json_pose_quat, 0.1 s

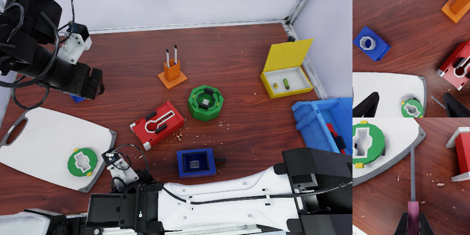R 117 125 52, 53 30 -80, 50 -87 0, 13. L 324 209 203, 34 -11 -93, -35 -94 -2, 89. Camera 10 11 617, 44 -5 -90, -9 -100 0
{"right": {"position": [0.117, 0.125, 0.052], "rotation": [0.080, -0.916, -0.243, -0.308], "gripper": 0.013}, "left": {"position": [0.324, 0.209, 0.203], "rotation": [0.024, 0.967, -0.176, 0.183], "gripper": 0.089}}

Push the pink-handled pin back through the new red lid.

{"right": {"position": [0.109, 0.100, 0.071], "rotation": [0.085, -0.912, -0.246, -0.316], "gripper": 0.005}, "left": {"position": [0.331, 0.147, 0.185], "rotation": [0.023, 0.947, -0.293, 0.132], "gripper": 0.091}}
